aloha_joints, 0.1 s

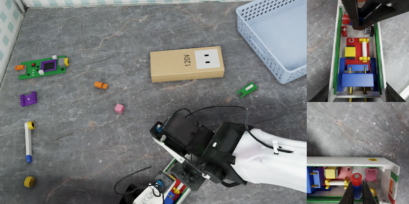R joints 60 98 58 -34 2 5, 185 -5 51, 18 22 -96, 81 -58 2, 13. L joints -85 74 20 -5 -29 -38, 102 61 33, 52 -39 -76, -61 -79 0, 72. Camera -1 5 713, 47 11 -88, 6 -99 -9
[-1.490, 1.291, 0.352, -0.094, -0.505, -0.658, 0.78, 1.046, 1.704, 1.019, -0.596, 0.042, 0.082, 0.14]

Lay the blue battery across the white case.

[-1.491, 1.297, 0.345, -0.100, -0.496, -0.670, 0.68, 1.053, 1.687, 1.007, -0.578, 0.061, 0.119, 0.08]
